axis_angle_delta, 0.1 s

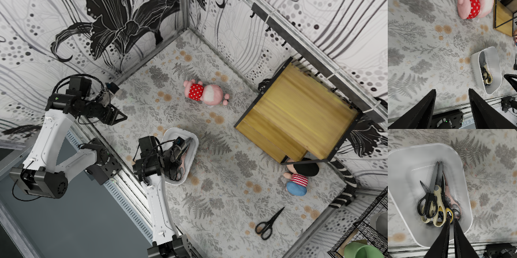R 232 56 124, 31 -15 -94, 19 -96 21, 10. L 198 354 163, 45 -32 -83, 14 -90 42, 58. Camera 272 -18 997, 13 14 -98, 74 -68 0

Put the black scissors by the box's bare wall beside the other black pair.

right position: -1.6 2.1 -3.6; rotation: -0.47 -0.05 -0.88 8.6; gripper: 1.3
left position: 0.0 0.0 0.0; rotation: -0.21 0.22 0.95 0.1; gripper: 5.9
